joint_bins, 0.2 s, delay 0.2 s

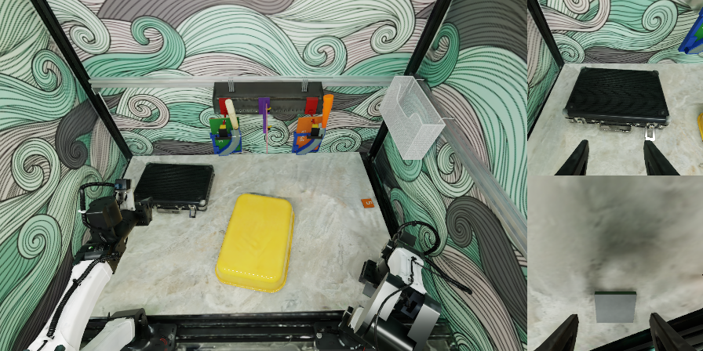R joints -37 73 35 -52 1 -9, 136 -413 33, 0 -1 -100, -48 -88 1, 63. L joints 6 54 40 -10 5 2, 338 326 230, 91 1 -42, 1 -100 -1, 48. Camera -126 -55 908, 64 0 -77, -1 -100 0

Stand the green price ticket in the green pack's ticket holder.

129 132 125 135 128 128 178 128 128 128 128 128 128 134
